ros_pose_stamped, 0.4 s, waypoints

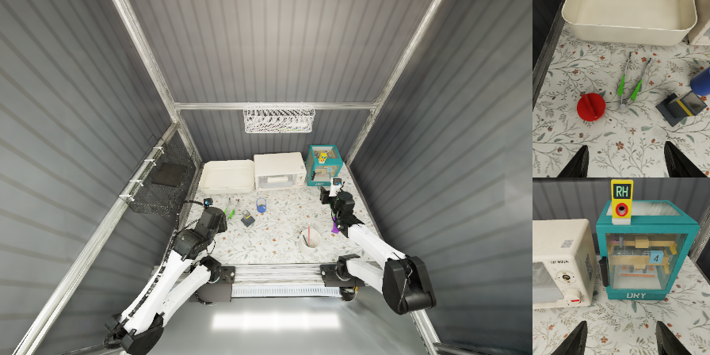R 363 -278 203, 97 -1 -26, -1 -100 1, 59. L 194 282 208, 69 11 -71, 16 -99 1, 61. Camera -115 49 882, 63 0 -77, -1 -100 -1
right_pose: {position: {x: 0.3626, y: -0.2775, z: 0.2032}, orientation: {x: 0.794, y: 0.000, z: 0.608, w: 0.006}}
right_gripper: {position: 0.0594}
left_pose: {position: {x: 0.1944, y: 0.2820, z: 0.2076}, orientation: {x: -0.922, y: -0.076, z: -0.379, w: 0.026}}
left_gripper: {position: 0.0607}

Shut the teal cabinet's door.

right_pose: {position: {x: 0.3612, y: -0.2778, z: 0.2020}, orientation: {x: 0.795, y: -0.002, z: 0.606, w: 0.004}}
right_gripper: {position: 0.0604}
left_pose: {position: {x: 0.1943, y: 0.2818, z: 0.2074}, orientation: {x: -0.922, y: -0.076, z: -0.379, w: 0.026}}
left_gripper: {position: 0.0603}
